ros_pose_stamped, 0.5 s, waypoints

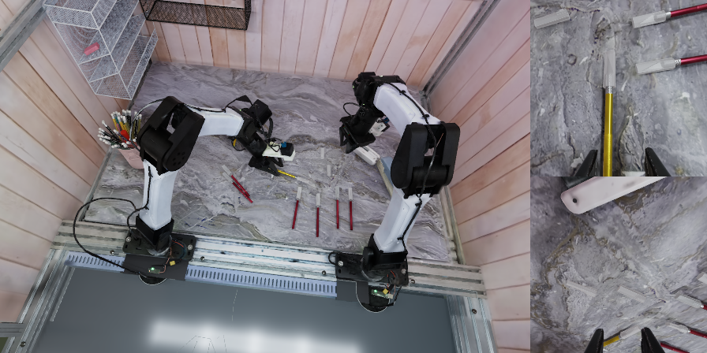R 346 -219 101, -7 13 -99, -88 -47 0, 24. L 277 -11 38, -22 -66 -72, -96 29 3, 34. Camera -192 -1 850, 47 3 -88, 11 -99 2
right_pose: {position: {x: 0.3457, y: -0.2189, z: 0.1011}, orientation: {x: -0.855, y: 0.514, z: 0.063, w: 0.036}}
right_gripper: {position: 0.0241}
left_pose: {position: {x: 0.2768, y: -0.0112, z: 0.0381}, orientation: {x: 0.557, y: -0.742, z: 0.212, w: 0.307}}
left_gripper: {position: 0.0340}

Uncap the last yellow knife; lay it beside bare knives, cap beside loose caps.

right_pose: {position: {x: 0.3456, y: -0.2189, z: 0.1012}, orientation: {x: -0.855, y: 0.514, z: 0.063, w: 0.036}}
right_gripper: {position: 0.0252}
left_pose: {position: {x: 0.2910, y: -0.0028, z: 0.0290}, orientation: {x: 0.552, y: -0.744, z: 0.218, w: 0.307}}
left_gripper: {position: 0.0350}
